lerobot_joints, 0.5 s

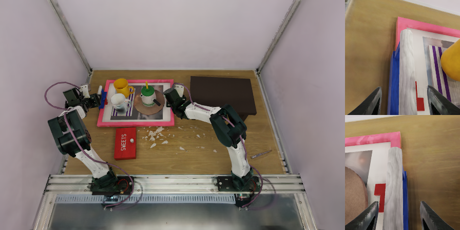R joints 43 121 81 -2 30 33, 461 0 84, 81 6 -58, -2 -99 -12, 35. L joints 28 104 58 5 30 4, 450 444 94, 81 -14 -57, 3 -96 27, 39. Camera -173 16 950, 51 0 -86, 0 -100 0
{"right_j1.pos": 42.5, "right_j2.pos": 120.8, "right_j3.pos": 81.3, "right_j4.pos": -2.4, "right_j5.pos": 30.3, "right_j6.pos": 33.1, "right_grip.pos": 40, "left_j1.pos": 27.5, "left_j2.pos": 103.6, "left_j3.pos": 58.1, "left_j4.pos": 4.5, "left_j5.pos": 29.6, "left_j6.pos": 4.2, "left_grip.pos": 43}

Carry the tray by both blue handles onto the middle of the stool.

{"right_j1.pos": 42.1, "right_j2.pos": 122.1, "right_j3.pos": 82.4, "right_j4.pos": -0.7, "right_j5.pos": 29.3, "right_j6.pos": 31.9, "right_grip.pos": 40, "left_j1.pos": 26.1, "left_j2.pos": 107.6, "left_j3.pos": 60.8, "left_j4.pos": 7.2, "left_j5.pos": 29.0, "left_j6.pos": 3.6, "left_grip.pos": 43}
